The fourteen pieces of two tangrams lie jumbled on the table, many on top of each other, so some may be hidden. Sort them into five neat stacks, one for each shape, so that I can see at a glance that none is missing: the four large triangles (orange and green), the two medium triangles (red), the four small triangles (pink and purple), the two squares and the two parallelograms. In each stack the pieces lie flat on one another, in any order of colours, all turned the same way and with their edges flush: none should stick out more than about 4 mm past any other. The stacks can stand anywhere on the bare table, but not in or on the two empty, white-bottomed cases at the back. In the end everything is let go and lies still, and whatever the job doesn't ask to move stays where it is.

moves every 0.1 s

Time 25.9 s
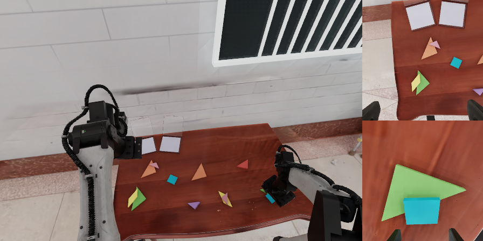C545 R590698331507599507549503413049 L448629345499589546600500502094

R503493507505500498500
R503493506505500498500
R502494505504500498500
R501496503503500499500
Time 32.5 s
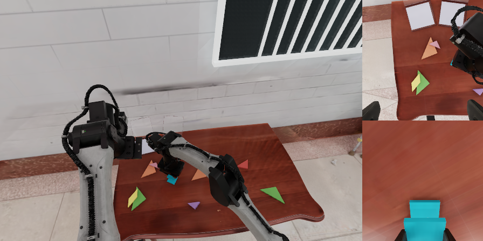C545 R484696357500600501591500458037 L448629345499589546600500502094

R501502499
hold
hold
hold
R500499502
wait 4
R499504500
R498508499
R498512499500499501500
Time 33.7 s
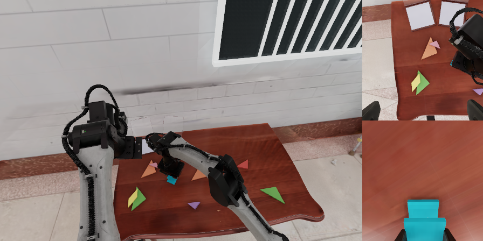C545 R484696356501600500591499458037 L448629345499589546600500502094

R498516499
R498517499
R497513500
R496510501
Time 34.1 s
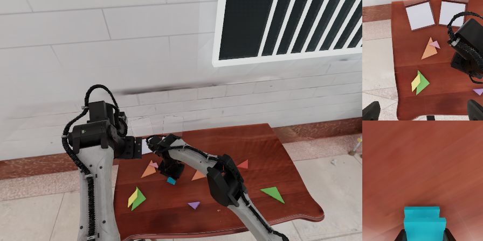C545 R484700356501600500591499458037 L448629345499589546600500502094

R497510500
R498508500
R499508499
R499506499
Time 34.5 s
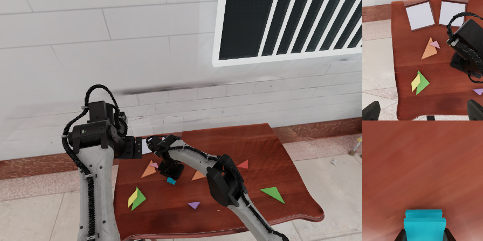C545 R484700356500600500591500458037 L448629345499589546600500502094

R499506499
R499505499
R499505498
R499503499
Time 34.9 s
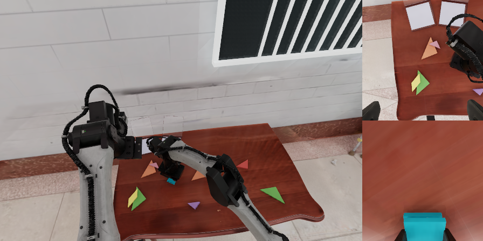C545 R484702356501600500591499458037 L448629345499589546600500502094

R498501500
R498498500
R498498500
R498498500
R499499500
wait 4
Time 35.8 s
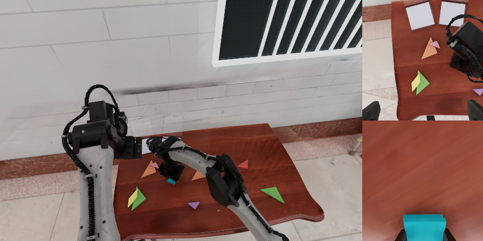C545 R484702356500600500591499458037 L448629345499589546600500502094

hold
hold
hold
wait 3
R499499500500500500514
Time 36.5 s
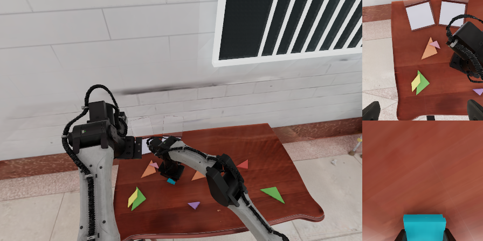C545 R484702356500600500591500458039 L448629345499589546600500502094

R499499500500500500513
R500498499500500500508
R501498500
R502498500
R502498500
R502483500
R502468500
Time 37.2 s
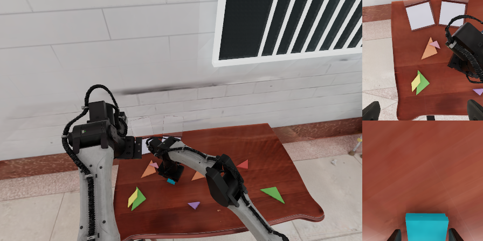C545 R483701356500600500591500459049 L448629345499589546600500502094

R506462498500498499500
R513463496500496499500
R540476484498489497494
R561480477499482497494
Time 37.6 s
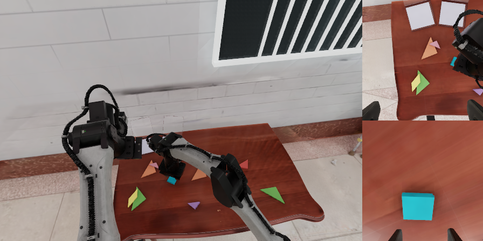C545 R489695351502600498594497465045 L448629345499589546600500502094

R577482473500479500500
R577483483504479505500
R577491487506481507500
R576499486506482506500
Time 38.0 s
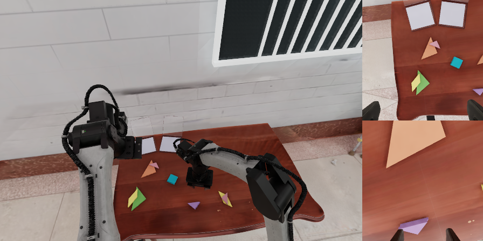C545 R517691338504600495598495483044 L448629345499589546600500502094

R568508487505487505500
R562514489505493504500
R543514496505498504500
R529511500505501503500
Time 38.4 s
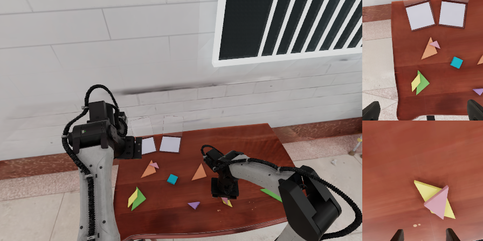C545 R538695330503600496599497488044 L448629345499589546600500502094

R511504507505501503500
R503501509505500503500
R501499509504501502500
R502498507503501501500
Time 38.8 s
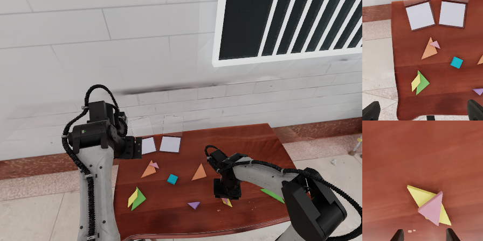C545 R539696331501600498599499489044 L448629345499589546600500502094

R502498505
R503498505
R502498504
R502499503
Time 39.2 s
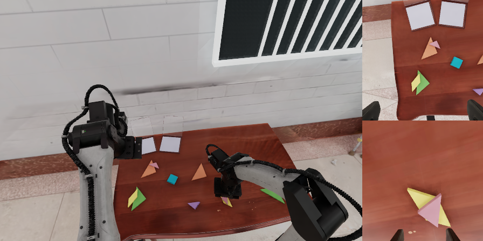C545 R539696332500600500599500488044 L448629345499589546600500502094

hold
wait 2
R503504501
R504508502
R505512502
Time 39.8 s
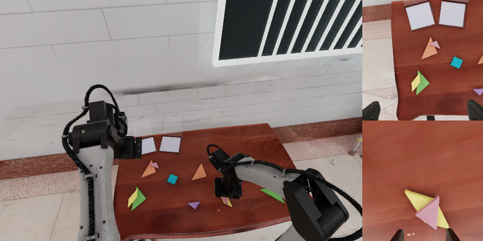C545 R540697332500600500599500487044 L448629345499589546600500502094

R504514503
R502514502
R500513502
R500512501
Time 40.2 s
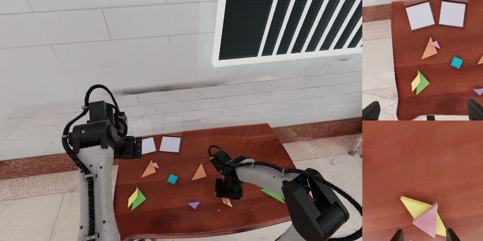C545 R541699333499600502599501487044 L448629345499589546600500502094

R500511501
R501511500
R501510499
R502509499
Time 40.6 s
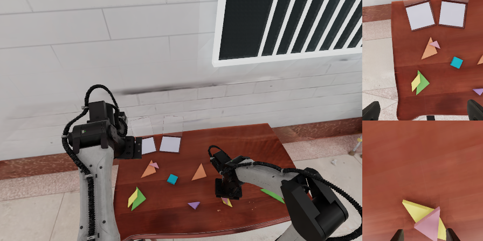C545 R540700333498600502599502487044 L448629345499589546600500502094

R502508498498500498500
R502508498498500498500
R502508498497500498500
R502506498
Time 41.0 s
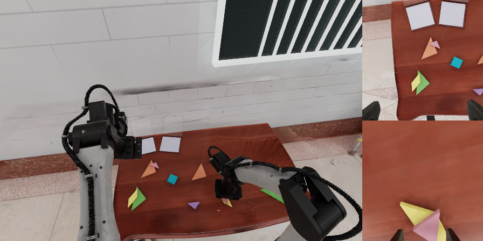C545 R541701333499600501599501487044 L448629345499589546600500502094

R501504499
hold
hold
hold
R500499501500500500477
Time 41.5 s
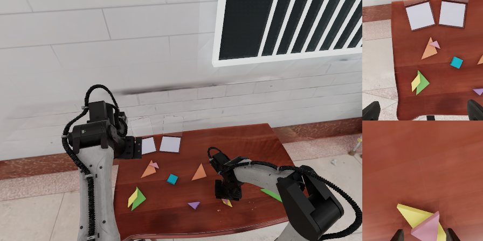C545 R541702333500600500599500487038 L448629345499589546600500502094

R500499501500500500477
R500499501500500500488
hold
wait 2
R499485501501500500506
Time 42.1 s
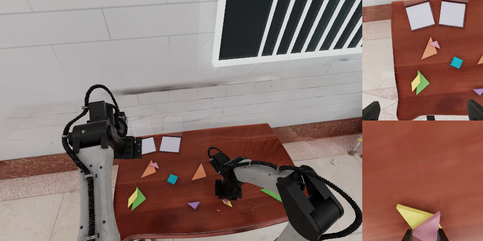C545 R541702333500600500599500487025 L448629345499589546600500502094

R499470501
R497465500501495500500
R496463498501489500500
R487472491500466500500
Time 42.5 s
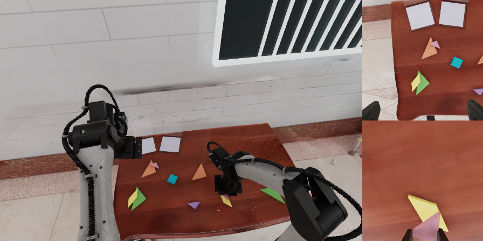C545 R540696335500600501599501490025 L448629345499589546600500502094

R479481487499446499500
R468487484499431499500
R462491484499425500500
R461495485499424499500
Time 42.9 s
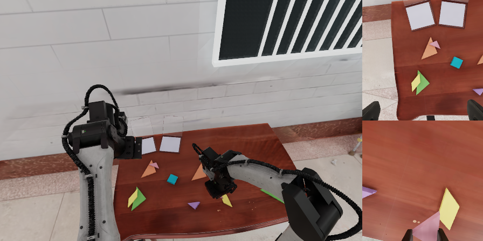C545 R530691332499600501585500553025 L448629345499589546600500502094

R461498484499424499500
R460499484499424499500
R460499485499424499500
R463503487499436499500
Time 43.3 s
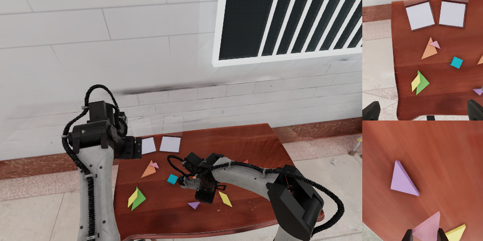C545 R517692329499600501528499596025 L448629345499589546600500502094

R467507487499448499500
R476507489499466499500
R481505491499479500500
R487501495500489502500
